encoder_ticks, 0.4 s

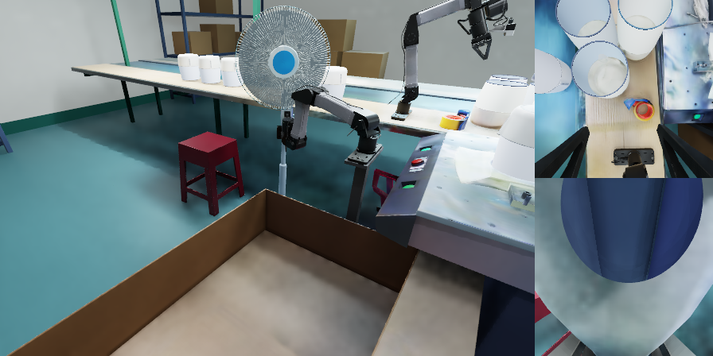R joints 162 169 85 84 38 -1, -508 -35 -73, -55 84 -1, 84 55 1, 52. L joints 12 76 99 -85 7 11, 270 354 310, 47 0 -88, -1 -100 0, 92. Camera 231 -1288 421, -49 72 -49, 82 57 1
3894,3974,3021,3003,2482,2041,52,2187,2909,3170,1084,2123,2177,92

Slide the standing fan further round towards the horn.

3868,3990,3173,2846,2367,2040,11,2187,2909,3170,1084,2123,2177,92
